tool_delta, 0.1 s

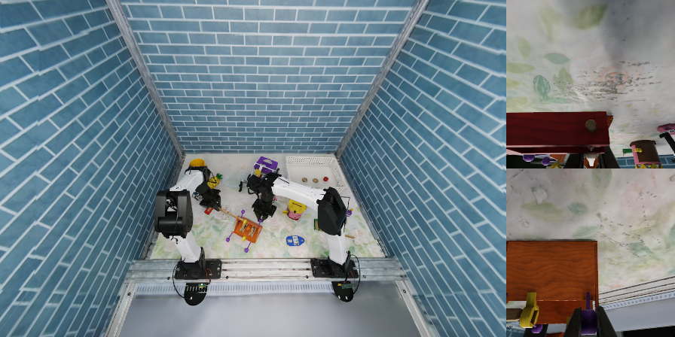R 47 765 332, -15 95 -29, 89 0 -46, 16. L -170 778 398, 37 91 -18, 43 1 90, 15. Camera 864, 1 76 65, 100 -1 0

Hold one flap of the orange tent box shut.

R500502498500503498494 L500500501500500500485
